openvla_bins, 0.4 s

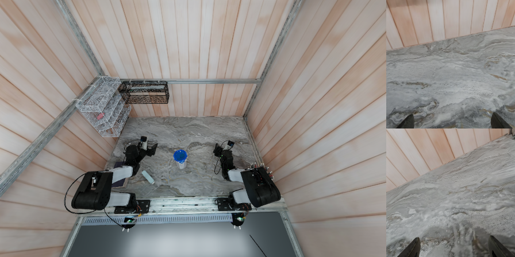R 205 130 909, 4 -55 83, 91 36 20, 69. L -298 107 899, 31 -51 80, 94 29 -18, 76. Camera 882, 0 -64 -77

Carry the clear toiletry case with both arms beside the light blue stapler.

88 136 124 121 81 158 137 159 137 115 114 152 175 163
